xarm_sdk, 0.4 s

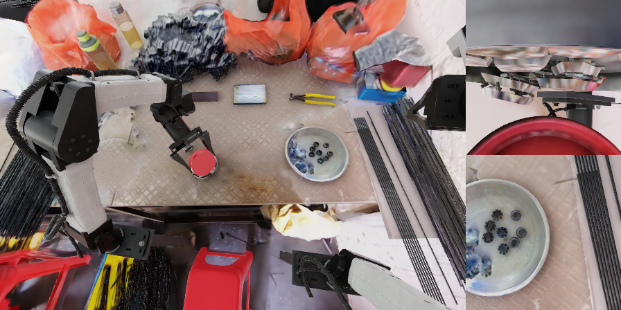R 279 -348 306, 47 -1 -88, 0 -100 2, 27. L 244 83 68, -57 -60 -55, 74 -67 -3, 77. Camera 42 -73 593, 40 11 -91, 13 -99 -6
right.set_servo_cartesian([278.6, -348.5, 306.5, 179.0, -28.3, 0.7])
right.set_gripper_position(247)
left.set_servo_cartesian([243.7, 82.9, 67.8, -176.6, 56.2, 50.6])
left.set_gripper_position(698)

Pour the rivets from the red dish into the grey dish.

right.set_gripper_position(244)
left.set_servo_cartesian([265.9, 78.0, 85.9, -177.2, 37.3, 48.8])
left.set_gripper_position(321)
